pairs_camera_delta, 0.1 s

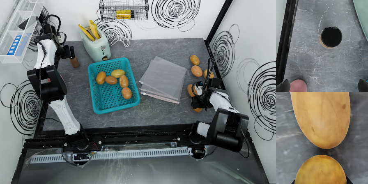R 352 74 961, -6 24 97, 100 -2 6, 55. L -437 -208 958, -11 10 99, 97 -22 13, 91. Camera 901, 1 -49 -87

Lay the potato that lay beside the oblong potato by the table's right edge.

R: position x=+0 y=+0 z=+0 grip=-37 | L: position x=+0 y=+0 z=+0 rotation rx=+0.0 ry=+0.1 rz=+0.0
